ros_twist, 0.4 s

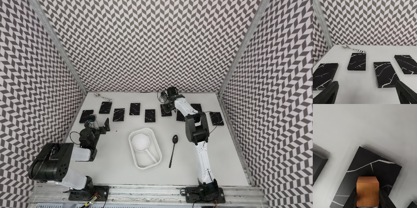R 553 -121 36, 39 24 -89, 52 -85 1, 28. L 384 312 124, 99 3 -14, 3 -100 1, 92. Camera -104 -59 890, 63 2 -78, 2 -100 -1

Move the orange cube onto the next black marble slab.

right_twist: {linear: {x: 0.000, y: 0.000, z: -0.001}, angular: {x: 0.00, y: 0.00, z: 0.00}}
right_gripper: {position: 0.054}
left_twist: {linear: {x: 0.000, y: 0.000, z: 0.000}, angular: {x: 0.00, y: 0.00, z: 0.00}}
left_gripper: {position: 0.092}
